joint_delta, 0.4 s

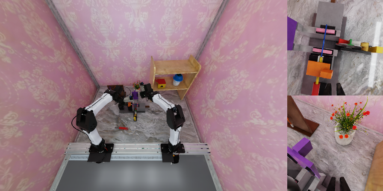R joints 29 109 90 -20 -2 -1, 478 -38 195, 65 41 -64, 52 -86 -2, 8. L joints -20 103 88 -57 21 56, 356 108 156, 13 -45 -88, -98 -19 -5, 9. Camera -111 -54 898, 62 0 -79, 0 -100 0

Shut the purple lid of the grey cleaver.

R487650719425453451499 L442400418394416531513
